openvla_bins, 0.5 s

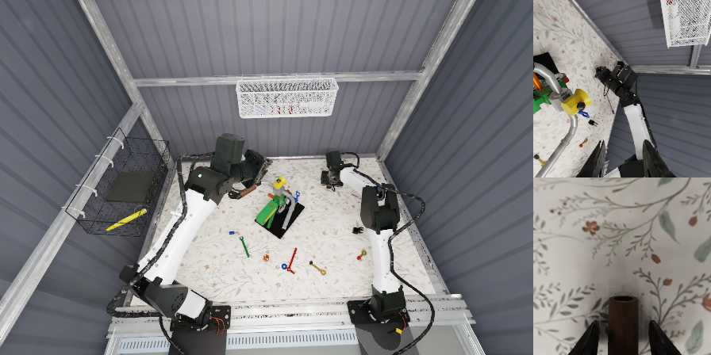R 316 19 1122, 9 17 98, 99 11 -11, 44. L 1 -37 695, 60 -17 78, 43 -75 -50, 34. Camera 898, -1 -64 -77

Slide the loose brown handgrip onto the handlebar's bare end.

128 128 128 128 128 128 119 128 128 128 128 128 128 94
